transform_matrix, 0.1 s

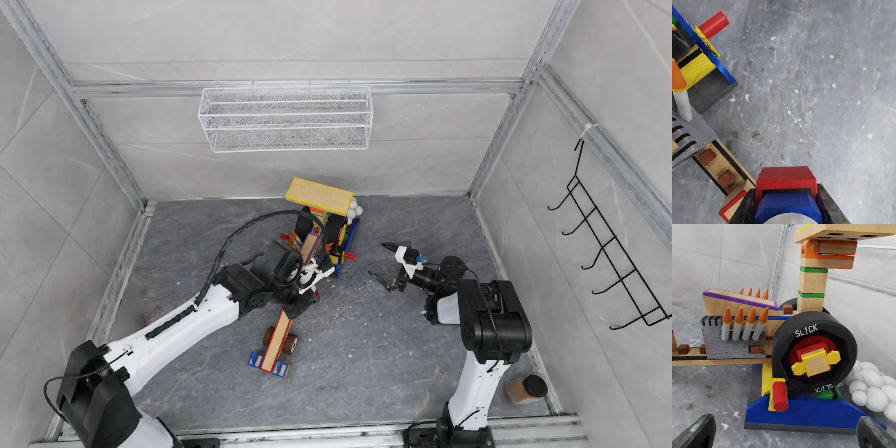R 406 -181 145, 47 89 2, 86 -46 21, 82. L 299 -1 168, 30 -48 -82, -86 -50 -2, 31. Camera -67 -30 912, 61 -4 -79, -5 -100 2
right matrix: -0.197 0.863 0.465 0.406 0.085 -0.458 0.885 -0.181 0.977 0.214 0.017 0.145; gripper: 0.082
left matrix: 0.404 -0.864 0.300 0.299 -0.717 -0.503 -0.484 -0.001 0.569 -0.020 -0.822 0.168; gripper: 0.031

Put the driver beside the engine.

right matrix: -0.196 0.863 0.465 0.406 0.085 -0.458 0.885 -0.181 0.977 0.213 0.016 0.145
left matrix: 0.538 -0.710 0.454 0.317 -0.555 -0.704 -0.443 0.012 0.634 -0.013 -0.773 0.195; gripper: 0.021
